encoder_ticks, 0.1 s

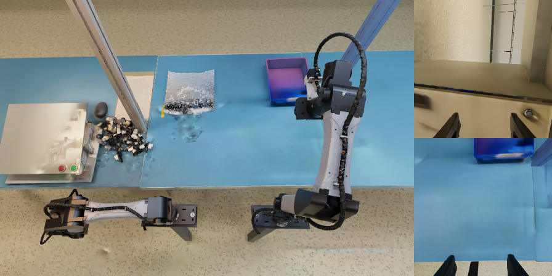R joints -12 77 98 -84 -6 -11, 275 -248 307, 47 1 -88, 2 -100 1, 51. L joints 95 170 88 37 73 -45, 117 684 -156, 93 30 -21, 21 4 98, 51. Camera -169 42 958, 47 3 -88, 2 -100 -2
1917,2921,3158,1098,1983,1917,51,3130,3985,3055,2464,2875,1538,51

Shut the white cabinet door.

1917,2921,3158,1098,1983,1917,52,3130,3986,3052,2497,2877,1534,51
